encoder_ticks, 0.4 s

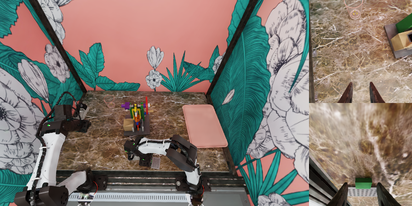R joints 68 111 72 -64 3 -14, 120 -40 20, -3 -22 -98, 99 -15 0, 44. L joints 11 61 65 -60 12 18, 269 324 222, 56 -10 -82, -18 -98 0, 28. Camera -122 -60 910, 63 -1 -78, 1 -100 2
2820,3310,2865,1325,2088,1892,44,2179,2745,2786,1364,2184,2257,28

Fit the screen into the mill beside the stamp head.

2820,3317,2865,1331,2088,1900,44,2179,2745,2786,1364,2184,2257,27
